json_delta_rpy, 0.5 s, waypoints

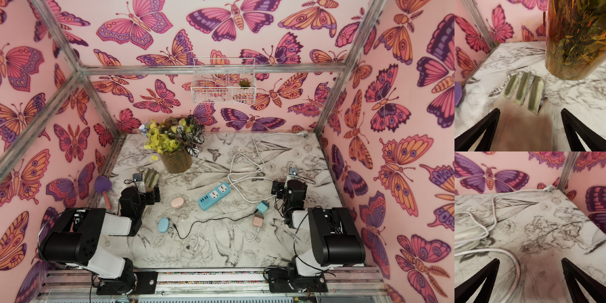R 370 -329 65, 88 -17 -45, -18 -98 2, 95. L 363 307 57, 91 9 -42, 6 -100 -6, 95. Camera -120 -58 888, 63 0 -77, -1 -100 -1

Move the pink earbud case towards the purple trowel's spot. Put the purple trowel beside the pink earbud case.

{"right": {"position": {"x": -13.3, "y": 48.2, "z": 8.2}, "rotation": {"roll": -0.7, "pitch": 4.7, "yaw": 4.4}}, "left": {"position": {"x": -11.9, "y": 39.4, "z": -0.9}, "rotation": {"roll": -1.4, "pitch": 2.7, "yaw": 6.2}, "grip": 0.90}}
